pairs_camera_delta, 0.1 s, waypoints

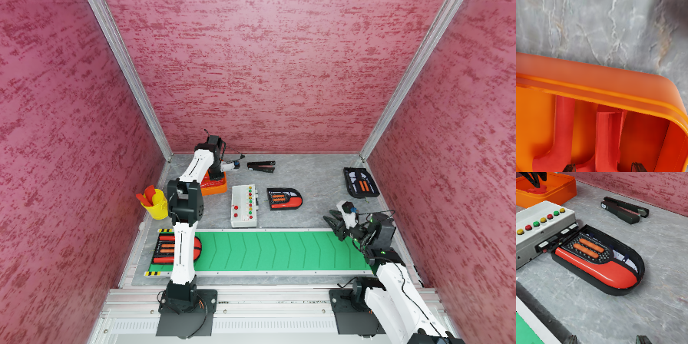R 275 168 804, -61 -36 71, 77 -50 40, 34. L -200 21 1027, -5 42 91, 27 88 -39, 33. Camera 892, 1 -64 -77

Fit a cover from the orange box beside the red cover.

R: position x=+0 y=-1 z=-1 rotation rx=+0.6 ry=-0.2 rz=-0.4 grip=+1 | L: position x=+2 y=+4 z=+2 rotation rx=-0.6 ry=-0.2 rz=+0.0 grip=+1
